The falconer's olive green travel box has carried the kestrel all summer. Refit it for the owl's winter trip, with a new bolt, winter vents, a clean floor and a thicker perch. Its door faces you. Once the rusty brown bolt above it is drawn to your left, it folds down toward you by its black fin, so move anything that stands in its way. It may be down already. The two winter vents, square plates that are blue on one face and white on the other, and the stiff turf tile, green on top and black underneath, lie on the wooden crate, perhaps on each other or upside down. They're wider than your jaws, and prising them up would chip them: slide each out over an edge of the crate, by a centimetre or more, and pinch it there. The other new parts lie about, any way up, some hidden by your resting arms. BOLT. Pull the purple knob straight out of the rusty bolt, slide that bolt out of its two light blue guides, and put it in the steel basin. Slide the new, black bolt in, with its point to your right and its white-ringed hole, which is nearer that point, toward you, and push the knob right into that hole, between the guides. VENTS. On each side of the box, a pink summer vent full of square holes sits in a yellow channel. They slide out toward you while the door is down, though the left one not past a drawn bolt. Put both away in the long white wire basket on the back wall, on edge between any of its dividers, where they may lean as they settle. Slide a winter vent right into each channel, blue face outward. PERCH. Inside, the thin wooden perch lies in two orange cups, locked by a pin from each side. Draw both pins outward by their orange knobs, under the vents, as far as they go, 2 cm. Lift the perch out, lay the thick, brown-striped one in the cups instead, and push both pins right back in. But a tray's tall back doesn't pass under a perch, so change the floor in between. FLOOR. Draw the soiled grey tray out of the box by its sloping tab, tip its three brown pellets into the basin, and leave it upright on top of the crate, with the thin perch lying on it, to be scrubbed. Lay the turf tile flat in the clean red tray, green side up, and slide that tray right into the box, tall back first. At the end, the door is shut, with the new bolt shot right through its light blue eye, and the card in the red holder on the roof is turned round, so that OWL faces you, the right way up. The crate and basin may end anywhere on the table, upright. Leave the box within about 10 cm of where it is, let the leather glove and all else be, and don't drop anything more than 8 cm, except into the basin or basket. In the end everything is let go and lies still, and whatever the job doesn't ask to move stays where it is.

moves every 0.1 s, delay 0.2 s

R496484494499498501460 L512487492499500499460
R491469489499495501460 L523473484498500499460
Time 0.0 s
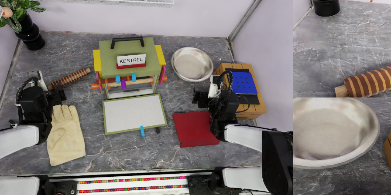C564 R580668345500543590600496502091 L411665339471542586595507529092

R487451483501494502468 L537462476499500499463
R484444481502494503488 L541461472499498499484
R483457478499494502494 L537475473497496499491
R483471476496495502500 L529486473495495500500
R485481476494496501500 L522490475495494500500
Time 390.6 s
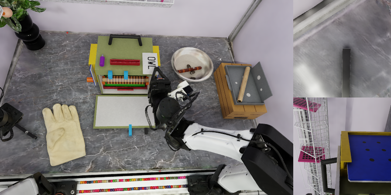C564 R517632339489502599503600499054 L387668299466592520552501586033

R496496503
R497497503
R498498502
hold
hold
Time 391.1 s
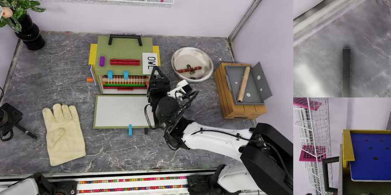C564 R516631339488501599502600499054 L387668299466592520552501586033

hold
hold
R500500500500500500460
R500500500500500500460
R500500500500500500464
R500500500500500500485
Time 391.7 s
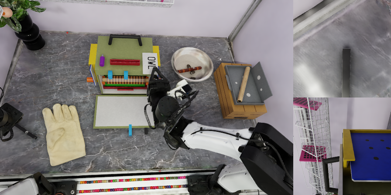C564 R516631340488501599501600499026 L387668299466592520552501586033

hold
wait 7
R500489500499500499498
R500479499499499497498
R501472496502495491498
R503469491506491486498
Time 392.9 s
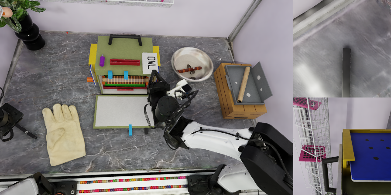C564 R515631340488502599502600499004 L387668299466592519552501586033

R503475489509488481498
R500483489510486477498
R497489489510484476498
R494486490511482477498
R493483490513481479498
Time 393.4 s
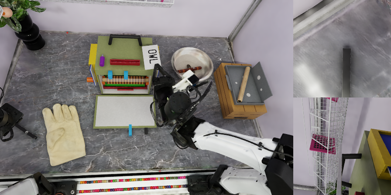C564 R517621338478496597516598507004 L387668299466592519552501586033

R491483490513480479498
R490487491513480479498
R488489491513479479498
R487491491513478479498
R486490491513478479498
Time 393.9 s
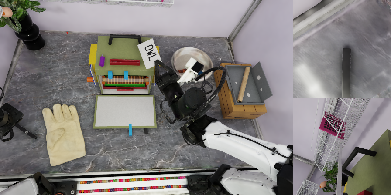C564 R516616338457491590535590526004 L387668299466592519552501586033

R485487492514477481498
R484483493515477482498
R484482494516477483498
R483488495515477482498
R482495496514477482498
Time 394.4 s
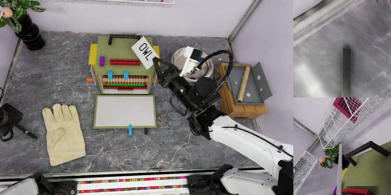C564 R514613339435491576544576547004 L387668299466592519552501586033

R483499497514477482498
R484500497514477482498
R485499497514477483498
R485499497515477483498
R486501497515477483498
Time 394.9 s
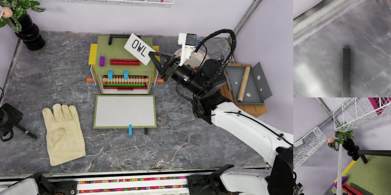C564 R510610341417494556542558570004 L387668299466592519552501586033

R487504498514477483498
R488506498514477483498
R488508498514478484498
R489510498513478484498
R490513499513478484498
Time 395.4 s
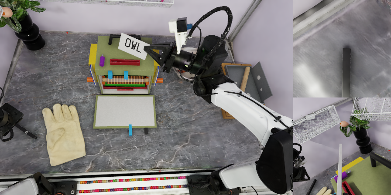C564 R507608344406501535532538587004 L387668299466592519552501586033

R492514500513478484498
R493515499513479485498
R495517497511480486498
R497518493507484489498
R499520491504487491498
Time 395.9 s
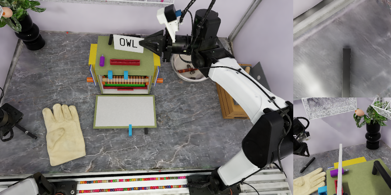C564 R503607349402512513514513598004 L387668299466592519552501586033

R499522490501490493498
R499520493501492495498
R499518495501493496498
R499513495500494497498
R499508494499495498498
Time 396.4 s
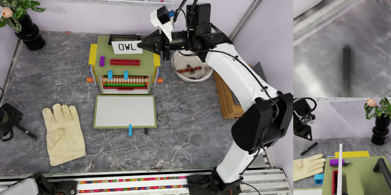C564 R502611350403523501501501600004 L387668299466592519552501586033

R500505493498496500498
R500504493497497500498
R500503494497497500498
R500503494497498500498
R500502496497498501498
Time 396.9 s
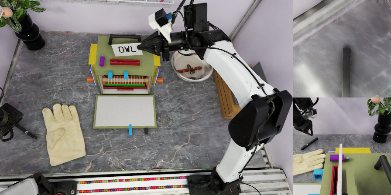C564 R502613350403525499499498600004 L387668299466592519552501586033

R499502497
R499502498
R500503499
R500503500
R500503500
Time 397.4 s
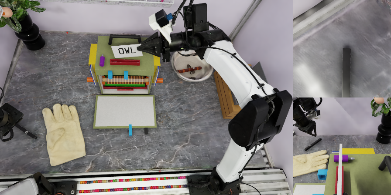C564 R502613349403524496496500600004 L387668299466592519552501586033

R500504500
R500503500
R500502500
hold
hold
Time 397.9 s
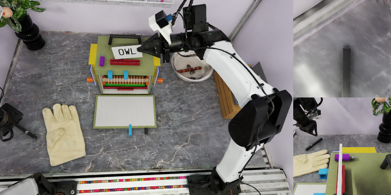C564 R502614348403524496496501600004 L387668299466592519552501586033

hold
R497501501502501500498
R495502502504501499498
R495502502504501499498
R496501502505501499498
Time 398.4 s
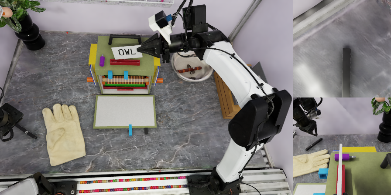C564 R502615348403524496496502600004 L387668299466592519552501586033

R495504501504501499498
R495505500503501499498
R495505500503501499498
R496504500503501499498
R496503501503501499498
